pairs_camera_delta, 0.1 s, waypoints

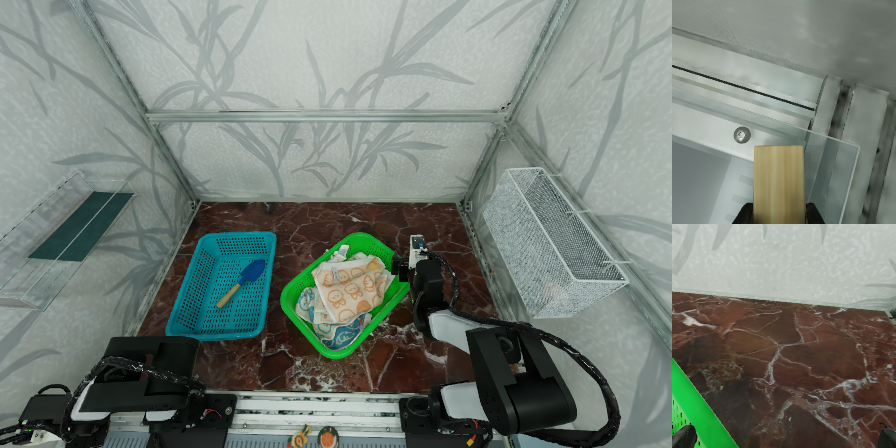R 232 89 811, 7 -55 83, 99 -6 -12, 92. L -591 498 643, -53 66 53, -29 -73 62, 24. Camera 820, -2 -64 -77

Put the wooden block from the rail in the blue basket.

R: position x=+0 y=+0 z=+0 | L: position x=+3 y=-39 z=-14 rotation rx=-1.8 ry=+0.1 rz=+7.6 grip=-24
